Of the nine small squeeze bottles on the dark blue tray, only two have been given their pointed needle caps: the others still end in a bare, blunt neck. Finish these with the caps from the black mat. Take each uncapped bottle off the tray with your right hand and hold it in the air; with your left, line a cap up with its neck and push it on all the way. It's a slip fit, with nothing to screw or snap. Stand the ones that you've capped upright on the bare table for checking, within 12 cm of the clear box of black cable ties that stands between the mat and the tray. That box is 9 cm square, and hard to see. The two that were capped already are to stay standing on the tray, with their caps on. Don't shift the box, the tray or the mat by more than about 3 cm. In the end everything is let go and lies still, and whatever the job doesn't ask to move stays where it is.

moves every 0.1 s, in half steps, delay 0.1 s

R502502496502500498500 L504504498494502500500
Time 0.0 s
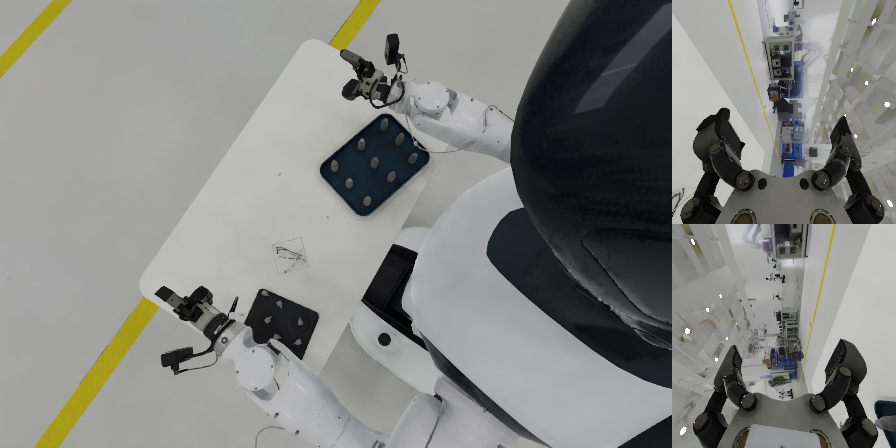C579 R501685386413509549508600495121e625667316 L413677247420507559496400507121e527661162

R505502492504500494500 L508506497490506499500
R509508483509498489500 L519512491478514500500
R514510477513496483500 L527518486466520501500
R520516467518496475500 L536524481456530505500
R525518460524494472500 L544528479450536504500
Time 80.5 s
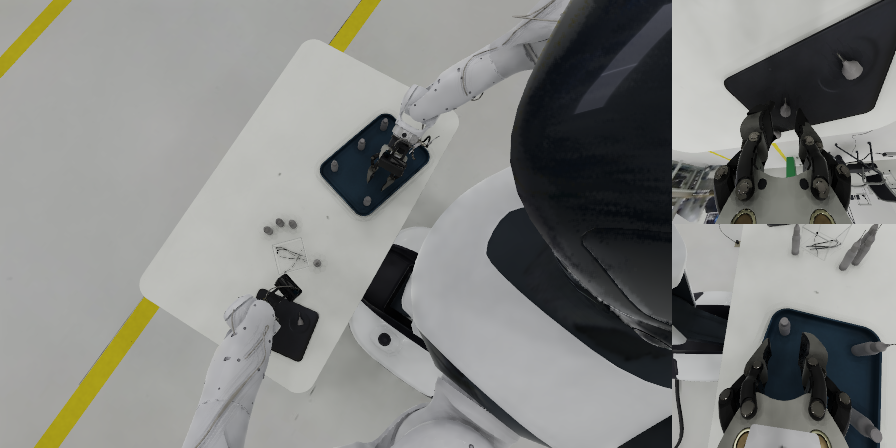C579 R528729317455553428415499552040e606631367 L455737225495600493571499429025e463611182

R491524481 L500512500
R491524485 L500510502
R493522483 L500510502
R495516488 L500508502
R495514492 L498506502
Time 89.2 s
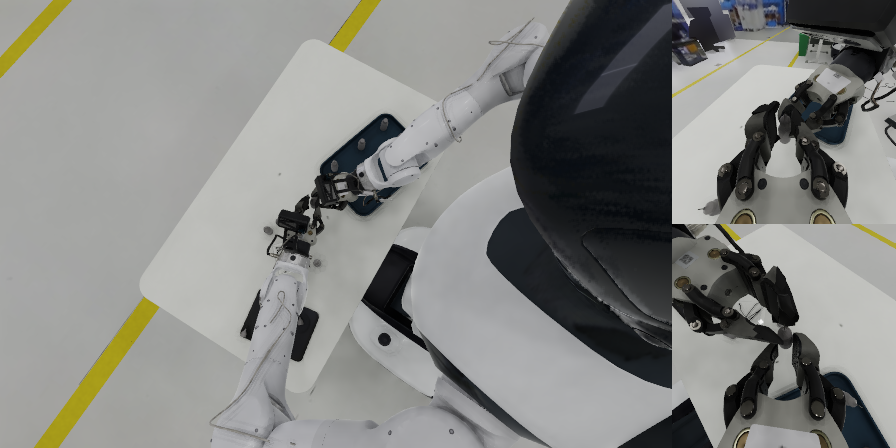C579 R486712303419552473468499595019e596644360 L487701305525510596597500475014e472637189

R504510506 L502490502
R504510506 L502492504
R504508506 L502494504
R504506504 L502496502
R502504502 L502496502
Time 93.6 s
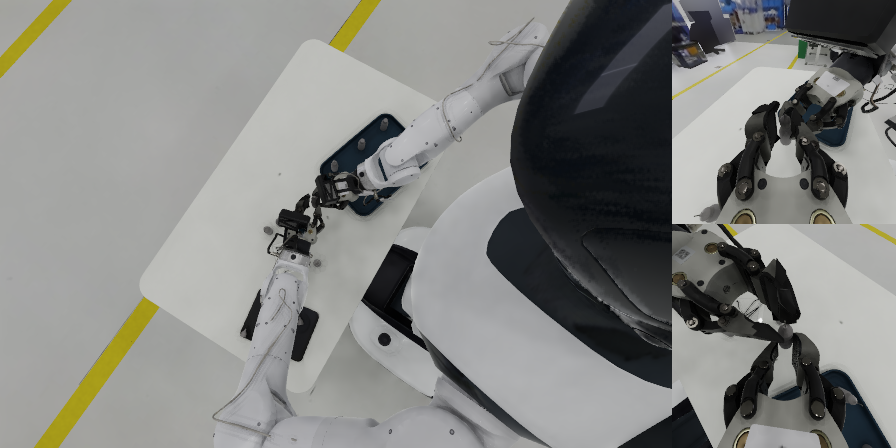C579 R487714304419553474468499595019e596644360 L488701305525509596597500475014e472638190

L498460496
R502508504 L497466490
R506512504 L495478488
R508512501 L495486488
R506510500 L497486488
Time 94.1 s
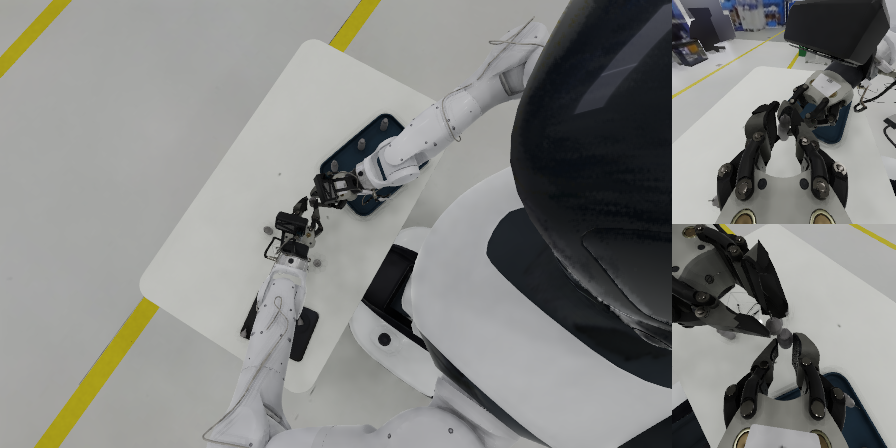C579 R486713304419552474469499595019e596644360 L487698302525510596597500475014e471634186

R506506500 L499486492
R502502500 L497488492
L499486492
L498488494
L500488500
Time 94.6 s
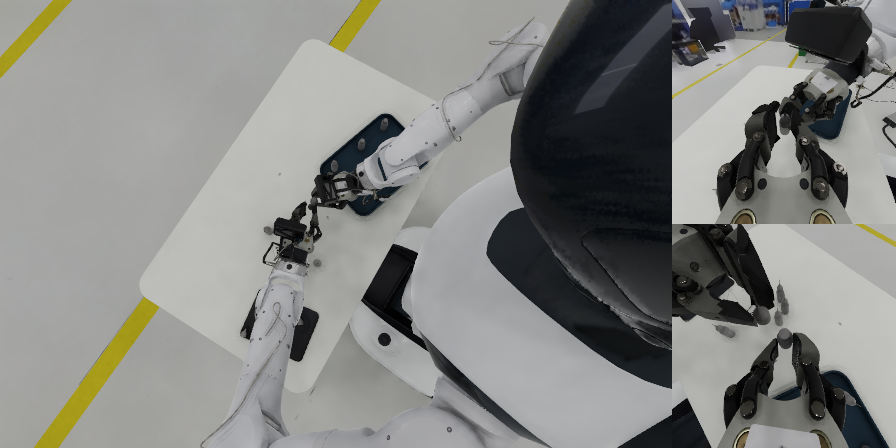C579 R486713304419553474469499595019e596644360 L486698299525510596597500475014e471634184

L500488502
L500488502
L500488502
L500488504
L500488504
L500490504
L500492502
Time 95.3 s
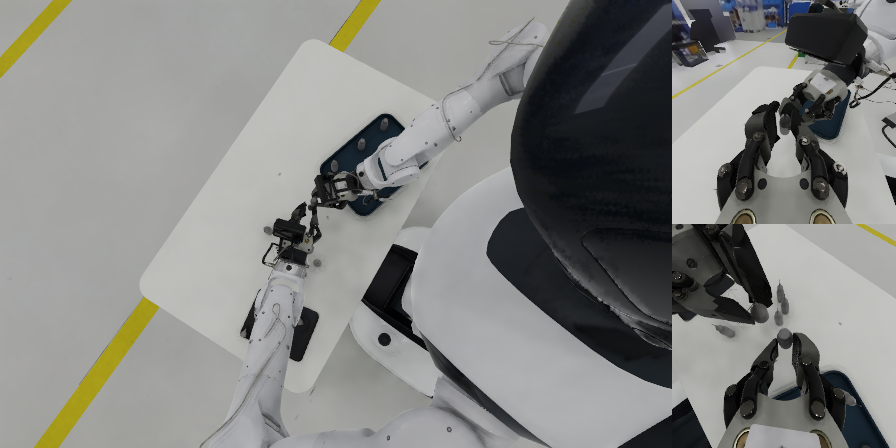C579 R487713304419553474469499595019e596644360 L486697299525509596597500475014e471633184

L500496502
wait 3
L502500506
L503502512
L507504521500500502490
L506506523
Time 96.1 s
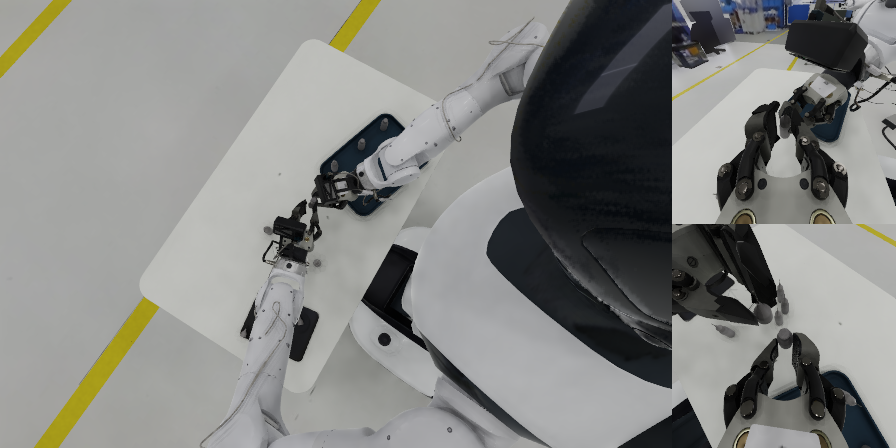C579 R487713304419553474469499595019e596644360 L486697301525509596597501475014e471634185

L508504521500500504490
L505504514
L505508510
L503514508
L504516506
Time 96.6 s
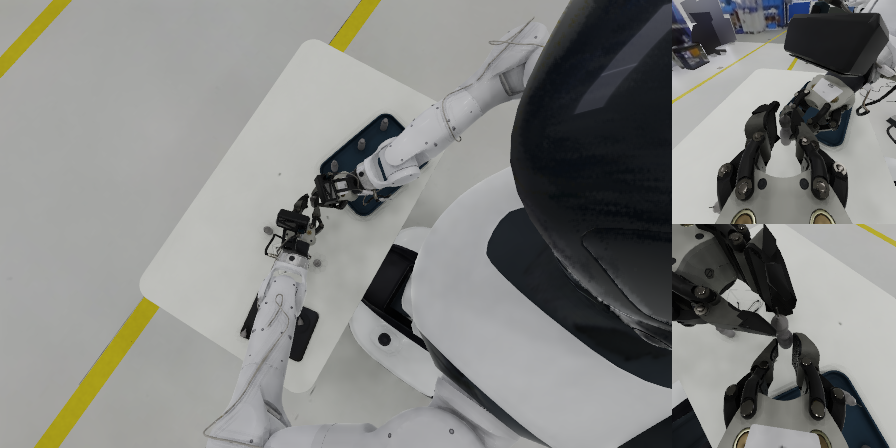C579 R487713304419553474469499595019e596644360 L487698305525509596597502475014e471635188

L502512504
L502512502
L504508500
L504504500
L504502500
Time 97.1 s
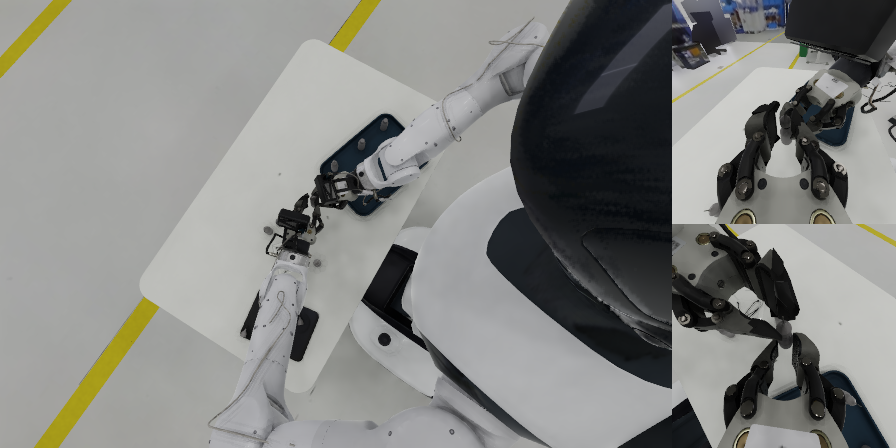C579 R487713304419553474469499595019e596644360 L487700305525509596597502475014e471637189

L504502500
L504502500
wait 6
L500502500
L500504500
L500506500
L500508500
L500510500
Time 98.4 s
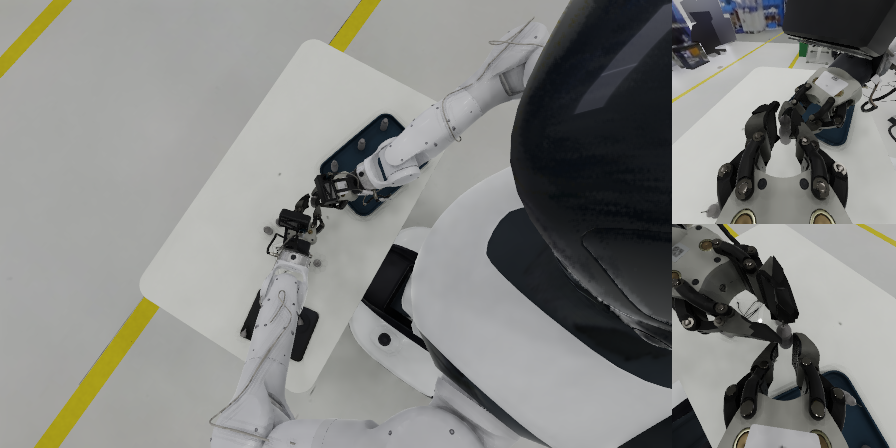C579 R487713304419553474469499595019e596644360 L487701305525509596597502475014e472637190

L500512500
L500508500
hold
hold
hold
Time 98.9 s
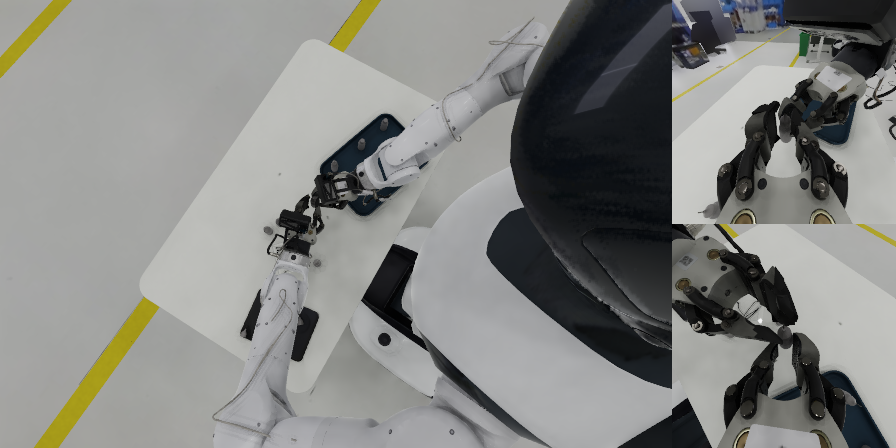C579 R487713304419553474469499595019e596644360 L487703305525509596597502475014e472638191

L502502500
L502506500
L500508500
L500506500
L500504498500500500514
L502502498500500500507
L502502498500500500505
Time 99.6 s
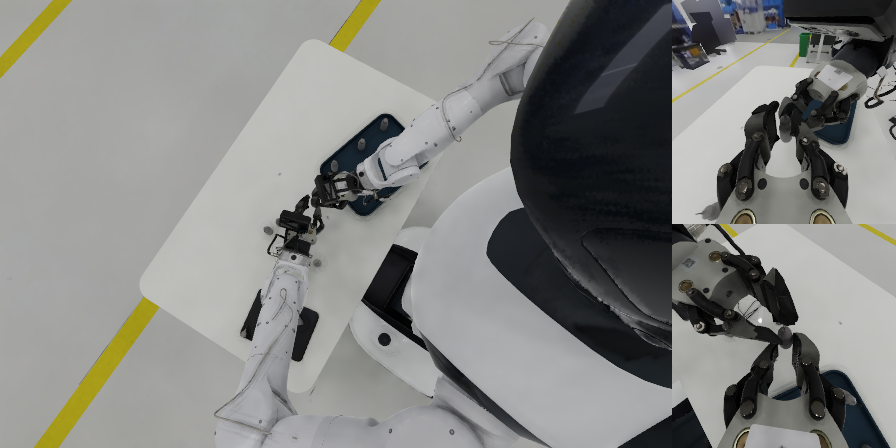C579 R487714304419553474469499595019e596644360 L488704305525509596597502475021e472639191

L500500500
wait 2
L497496492
L495494482
R501504492 L487488459496498502500
R501508486 L482482441494498504500
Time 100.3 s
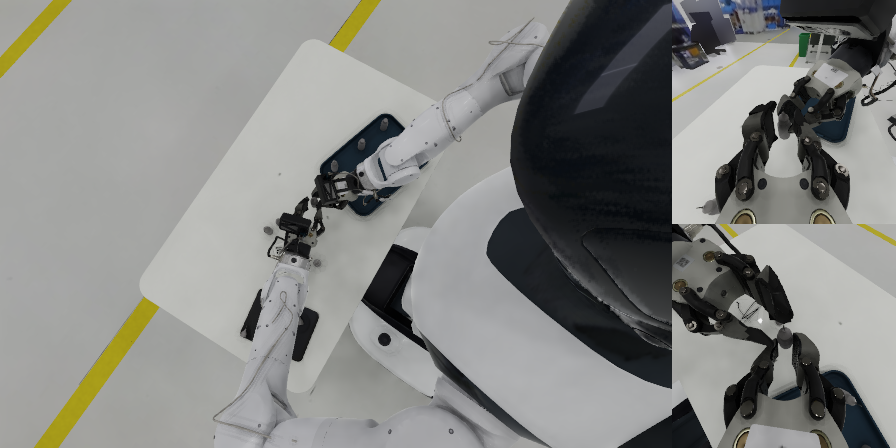C579 R486713303419553474469499595019e596645360 L487703302525510596597502475021e472635186

R502520468498500498490 L480490420477494506500
R504530452 L481502408461490509500
R503540432 L481504404451486508500
R502546422498500498490 L483506406449484508500
R504550422 L487506409447486506505
